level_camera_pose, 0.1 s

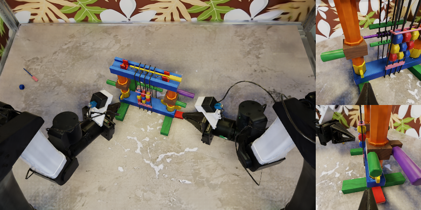R 77 659 317, -88 23 43, 44 2 90, 0. L -128 650 347, 57 25 78, 80 5 -60, 0. Camera 720, -1 88 48, 100 1 0
R519665329412523543544502590000 L468663337557525578580505440000

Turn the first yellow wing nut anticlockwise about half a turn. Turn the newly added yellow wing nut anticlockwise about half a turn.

R519662329413519545546499589000 L465660336547524585587501451000
